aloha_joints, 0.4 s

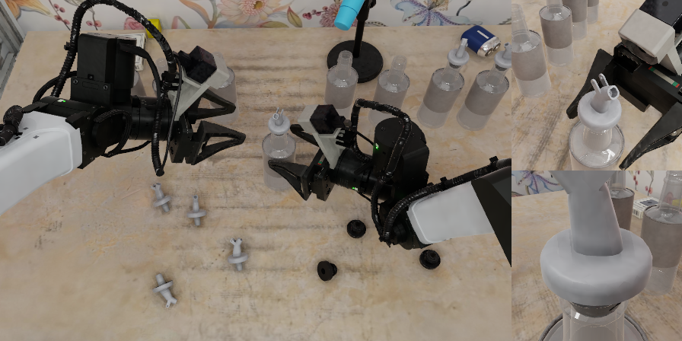R joints 24 118 49 57 -38 -8, 408 -10 97, 46 87 -16, 88 -47 2, 70. L joints -14 100 69 -12 52 32, 392 68 181, 25 -88 -41, -95 -29 5, 55. Camera -8 0 705, 52 5 -85, 3 -100 -4
[-0.238, 1.748, 1.208, -0.201, 0.916, 0.563, 0.60, 0.415, 2.058, 0.859, 1.000, -0.656, -0.137, 0.77]

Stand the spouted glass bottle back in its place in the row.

[-0.238, 1.725, 1.213, -0.203, 0.929, 0.578, 0.61, 0.424, 2.082, 0.871, 0.995, -0.653, -0.137, 0.37]
